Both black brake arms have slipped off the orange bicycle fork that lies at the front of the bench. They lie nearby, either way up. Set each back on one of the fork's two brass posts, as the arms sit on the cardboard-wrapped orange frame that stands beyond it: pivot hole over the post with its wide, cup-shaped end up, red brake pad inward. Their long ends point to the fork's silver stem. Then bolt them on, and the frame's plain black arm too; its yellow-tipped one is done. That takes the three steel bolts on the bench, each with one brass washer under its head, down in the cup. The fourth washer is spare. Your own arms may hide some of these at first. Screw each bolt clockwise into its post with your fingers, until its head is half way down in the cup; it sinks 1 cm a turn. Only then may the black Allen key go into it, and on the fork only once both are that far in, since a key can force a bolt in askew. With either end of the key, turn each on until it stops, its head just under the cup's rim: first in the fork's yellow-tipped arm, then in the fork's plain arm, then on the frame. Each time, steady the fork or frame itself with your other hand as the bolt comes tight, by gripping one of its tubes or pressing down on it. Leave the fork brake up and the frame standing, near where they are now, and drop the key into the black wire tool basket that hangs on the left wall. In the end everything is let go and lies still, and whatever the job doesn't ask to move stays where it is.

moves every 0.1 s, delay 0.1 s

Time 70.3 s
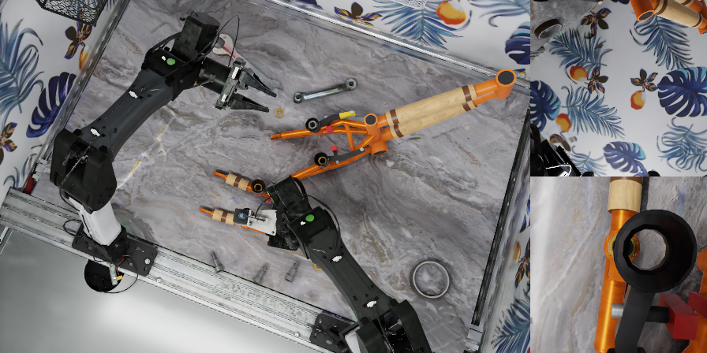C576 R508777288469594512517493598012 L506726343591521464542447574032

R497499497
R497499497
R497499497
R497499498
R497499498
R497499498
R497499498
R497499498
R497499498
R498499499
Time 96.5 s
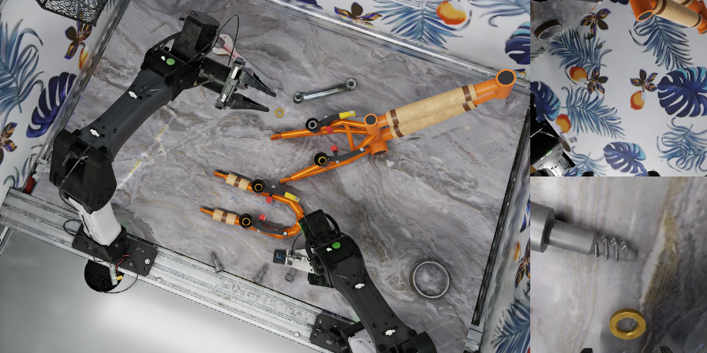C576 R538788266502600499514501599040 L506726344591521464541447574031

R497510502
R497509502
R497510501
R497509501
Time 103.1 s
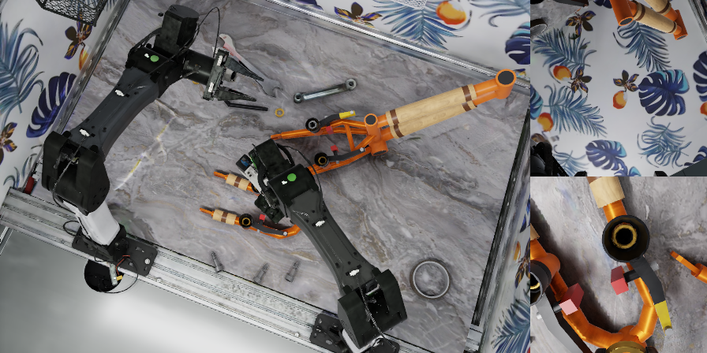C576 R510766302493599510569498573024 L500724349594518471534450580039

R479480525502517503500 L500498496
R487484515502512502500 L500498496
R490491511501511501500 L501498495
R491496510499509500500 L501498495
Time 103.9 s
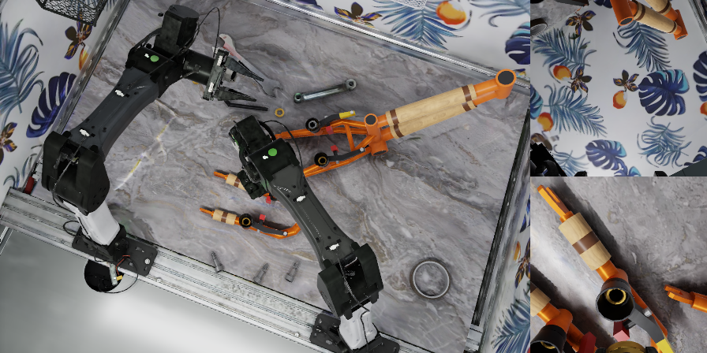C576 R502765312492599509583501556024 L500724349594518471534450580039

R497500503501501499500 L500498496
R497500503501500499500 L500498496
R497501503501500499500 L501498496
R497500503 L501498495
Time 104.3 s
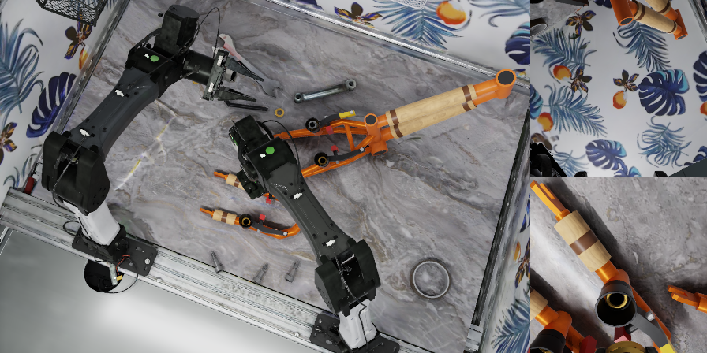C576 R502768312494600507583501555024 L500724349594518471534450580039

R497497504 L501499495
R497496503 L500499496
R497495503 L500498496
R497495503 L500498496
R497495502 L500498496
R497495503 L500498496
R497495503 L500498496
R498495503 L501498495
R497494503 L501498495
R497494503 L501498496
R498494503 L500498496
R497494503 L500498496
R497494503 L500498496
R496497503501500499500 L500498496
R495501503500500498500 L501498496
R493505504499500498500 L501498495
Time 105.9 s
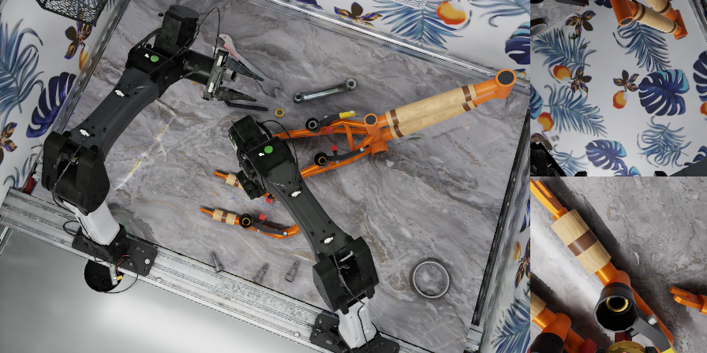C576 R502770312495600505583501555024 L500724349594518471534450580039

R492507503499499498500 L501498495
R493503503 L500498496
R495500503501499499500 L500498496
R495498503501500499500 L500498496
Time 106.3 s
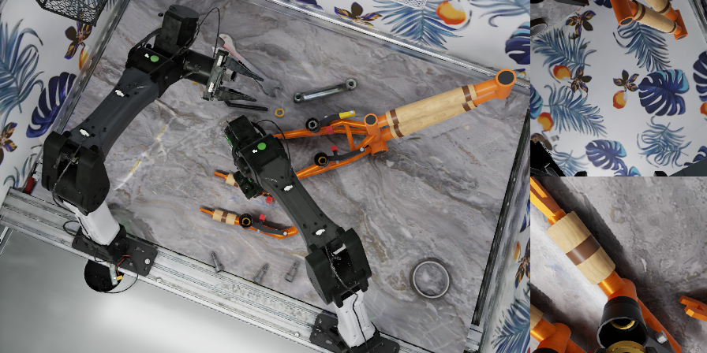C576 R500774312497600501583502555024 L500724349594518471534450580039

R496496504 L500498496
R496498503 L500498496
R497499502501500498500 L500498496
R497501502500499498500 L501498495
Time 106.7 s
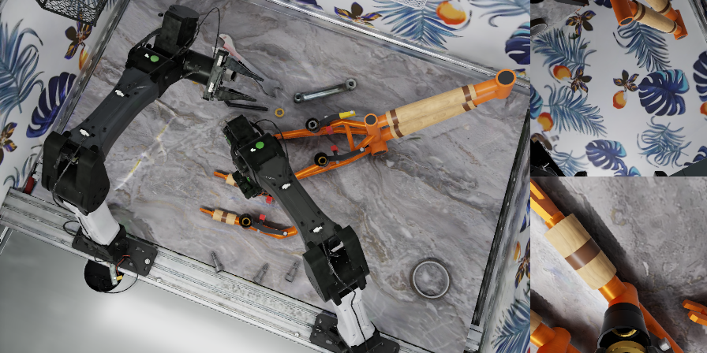C576 R500776312497600500583502555024 L500724349594518471534450580039

R498503502 L501498495
R498500502 L501498496
R498496502 L500498496
R498496502 L500498496
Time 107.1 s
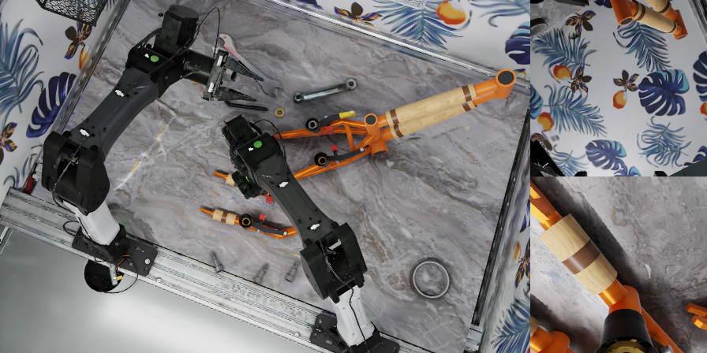C576 R500777312498600499583502555024 L500724349594518471534450580039

R498496502 L500498496
R498496502 L500498496
R498496502 L500498496
R499497502 L501498496
R500497502 L501498495
R502498502 L501498495
R502499502 L500498496
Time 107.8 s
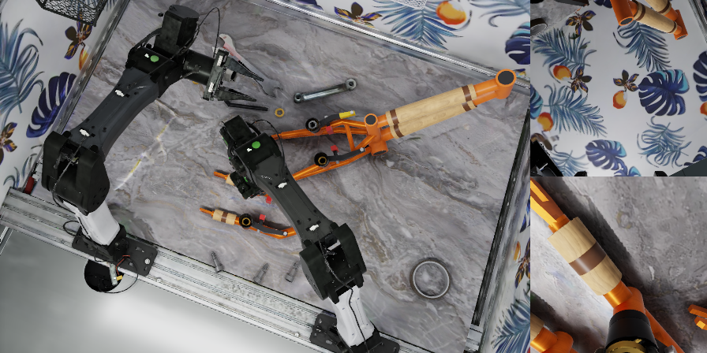C576 R499777312498600500583502556024 L500724349594518471534450580039

R502499501 L500498496
R501499501 L500498496
R501499501 L500498496
R502499501 L500498496
R502499501 L501498496
R502499501 L501498495
R502499501 L501498495
R501499501 L500498496
R502499501 L500498496
R502499501 L500498496
R502499501 L500498496
R501499501 L500498496
R501499501 L501498496
R501499501 L501498495
R501499501 L501498495
R501499501 L500498496
L500498496
L500498496
L500498496
L500498496
R501496501 L500498496
R501492501501501501500 L501498495
R502488502502501501500 L501498495
R503486502503501501500 L500498496
R503489502 L500499497
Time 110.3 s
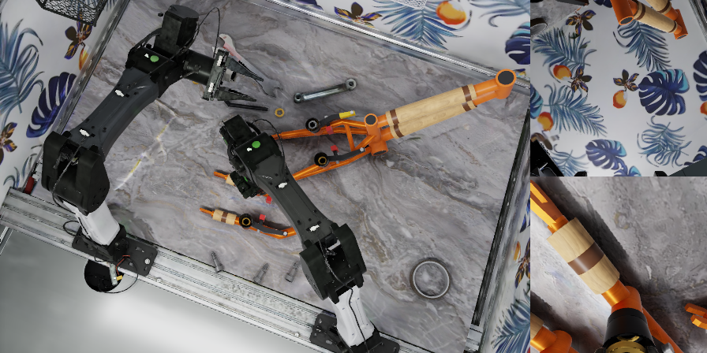C576 R499776312499600500583501556024 L500724349594518471534450580039

R502491502 L500499497
R502494501501501501500 L500499497
R502496501 L500499497
R502499501500501500500 L500499497
R502502501 L500499497
R502502500 L500499497
R502501501 L500499497
R502501500 L500499497
R502501500 L500500498
R502501501
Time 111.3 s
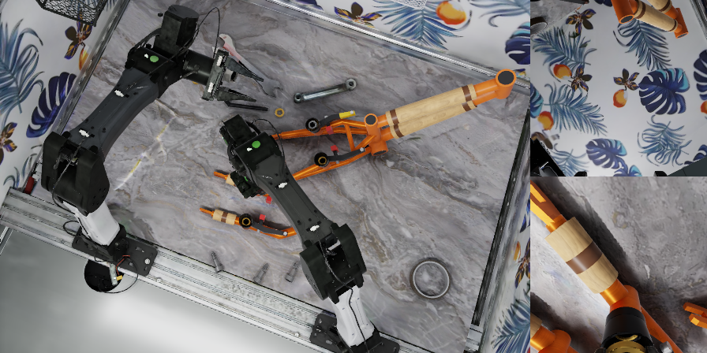C576 R499776312499600500583501556024 L500724349594517471534450580039

R502501500
R502501500
R502501500
R502501501
R502501501
R502501500
R502501500
R502501500
R502501501
R502501500
R502501500
R502501500
R502501500
R502501500
R502501500
R502501500
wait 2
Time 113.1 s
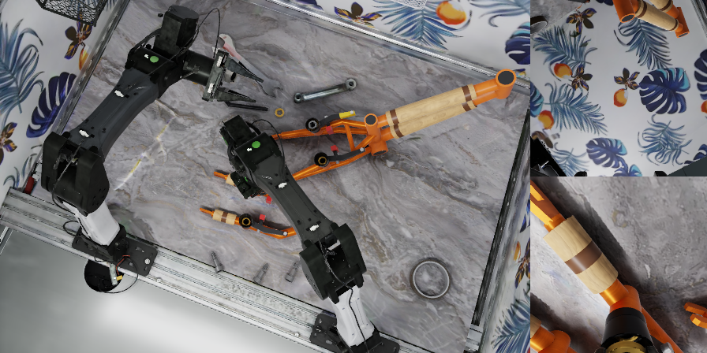C576 R499777312499600500583501556024 L500724349594517470534451580039

hold
hold
R500499500500500500514 L497504503502499503500
R500499500500500500507 L493508506505497506500
R500496500 L487516514509494511500
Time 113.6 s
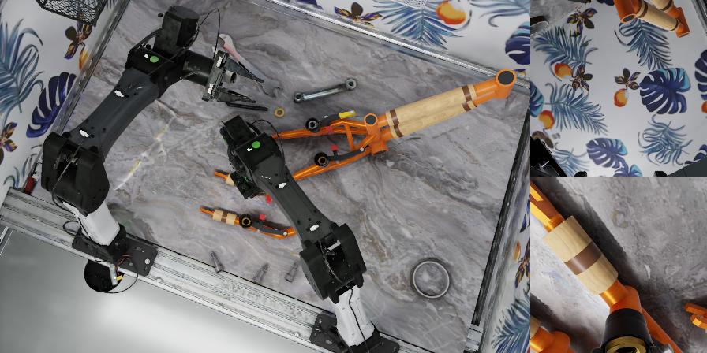C576 R499777312499600500583501556031 L499724348594518470535451580039

R500493501501500501500 L482524521514491515500
R500485501503500502500 L477532527516489519500
R499476501505500503500 L473539531516488522500
R499468502507500504500 L472539531517490523500
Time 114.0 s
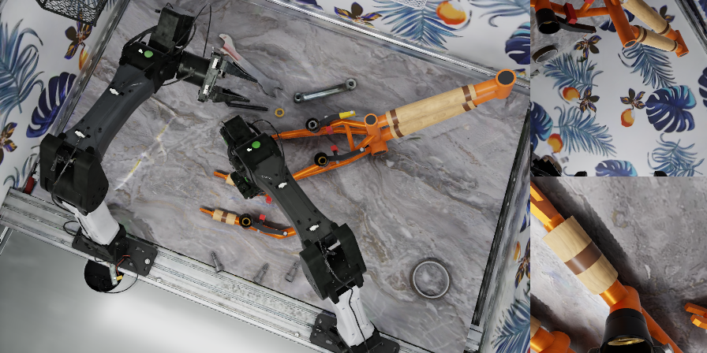C576 R499777312499600500583501556032 L496727350593528476536446576039

R499462502509500505500 L472539531517491524500
R500470502507500504500 L472540531517494526500
R500480501504500503500 L471542531516495527500
R500490500 L470542532515496528500
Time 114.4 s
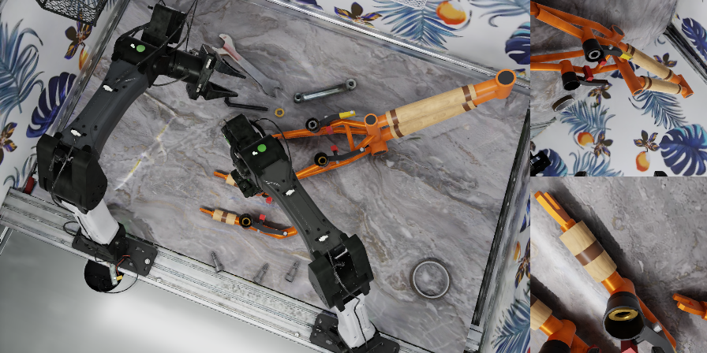C576 R499768313495600507583500555032 L489736358586551491542441569039

R500494500 L468542530514497529500
R499494500 L467540530513499529500
R499494500 L466539529512501530500
R499494500 L465539528511503530500
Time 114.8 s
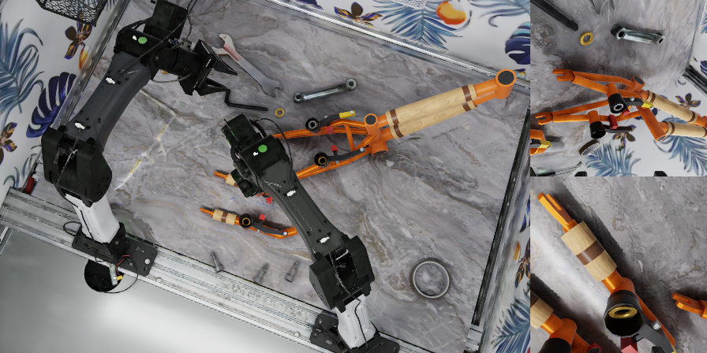C576 R499768313495600507583500555032 L483745364572569501554443561039

R500494500 L464539527510504531500
R500494500 L463539525509505531500
R499494500 L463538524509505532500
R499494500 L463536523507507532500
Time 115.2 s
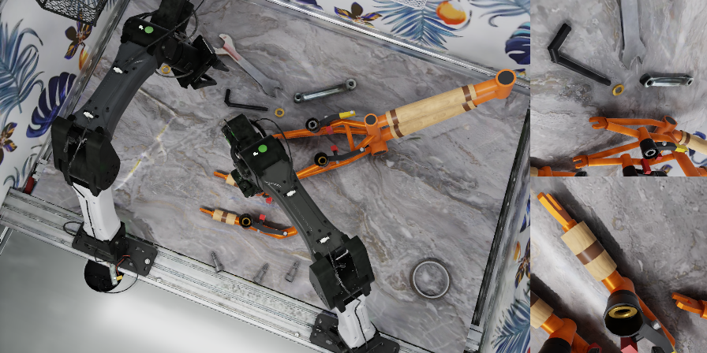C576 R499768313495600507583500555032 L477753371554584507570451553039

R499494500 L464535522506508532500
R499494500 L465534522505510532500
R499494500 L464535518503511532500
R499494500 L464534518502512532500
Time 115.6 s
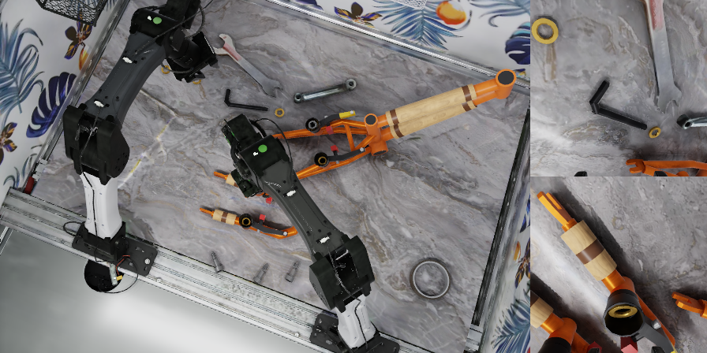C576 R499768313495600507583500555032 L471760377535593510581464546039

R499494501 L465533516501513533500
R499494501 L468533513500511529500
R499494502 L472531509499509525500
R499494502 L475527506499507520500
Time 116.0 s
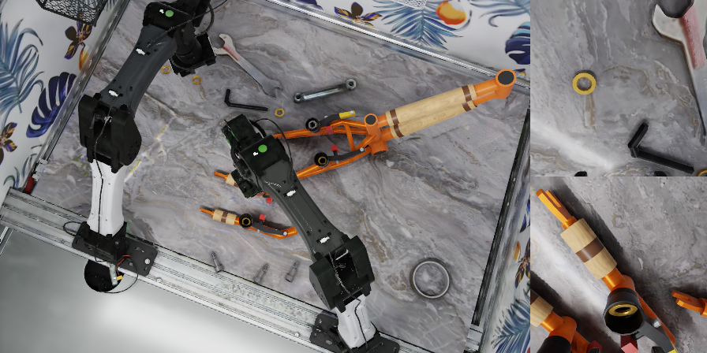C576 R499768312495600507583500555032 L464769384512599511592485535039

R499494502 L480524506499505515500
R499494502 L484521505500504512500
R499494502 L487521504499503510500
R499495501 L488523503498502509500
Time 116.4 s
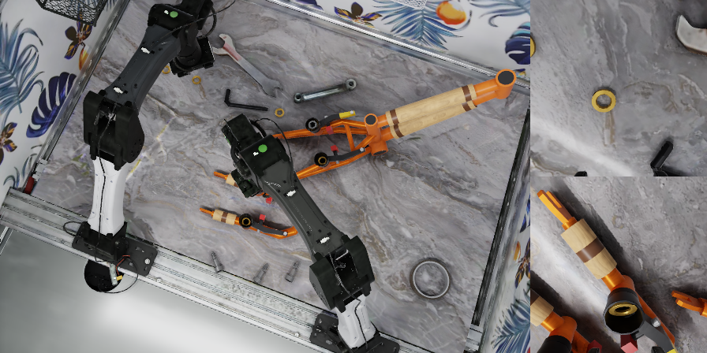C576 R499768313495600507583500555032 L461773385504599511595493532039

R499496501 L489524502498502508500
R499497501 L489525501498502508500
R500497501 L488526501498502508500
R499497501 L489521502498501508500
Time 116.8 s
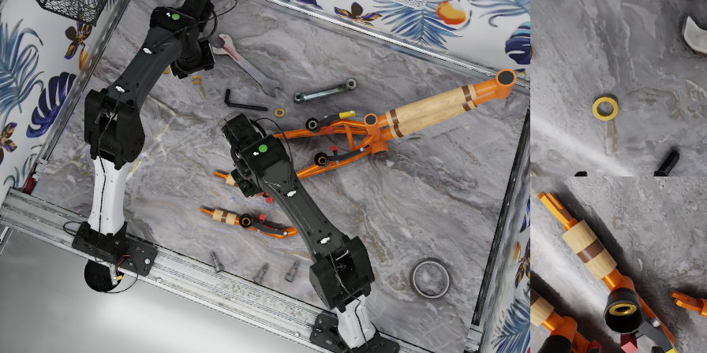C576 R499767313495600507583500555032 L461776385503599511595494531039

R499497501 L489517502498501507500
R500497501 L489515502498501507500
R500497501 L489514501498501507500
R499497501 L488514500498501507500
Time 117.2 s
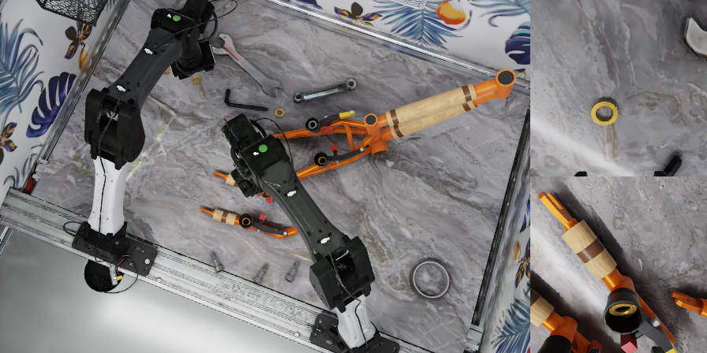C576 R499767313495600507583500555032 L461777386503599512595494531039

R499497501 L488515500498501508500
R500497501 L488515500497501508500
R500497501 L488513500497501508500
R499497501 L488513500498501507500
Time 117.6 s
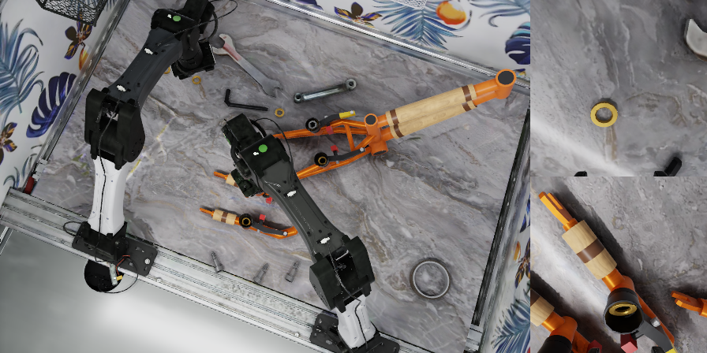C576 R499767313495600507583500555032 L461778386503599512595493531039

R499497501 L488512500498501507500
R500497501 L488512500498501507500
R499497501 L488512499498501507500
R499497501 L488512499498501507500
R499497501 L488512499497501507500
R500497501 L488511500498501507500
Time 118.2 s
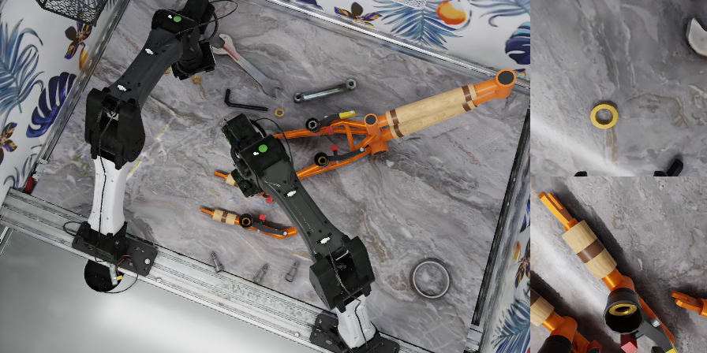C576 R499767313495600507583500555032 L461778386503599512595494531039

R500497501 L488510500498501507500
R499497501 L489510500498501507500
R499497501 L489510500498501507500
R500497501 L488510500498501507500
R500498501 L488510500498501507500
R500498500 L488510500498501507500
R500498500 L488510500498501507500
R500498500 L488510500498501507500
L490510499498501507500
L493508499498500505500
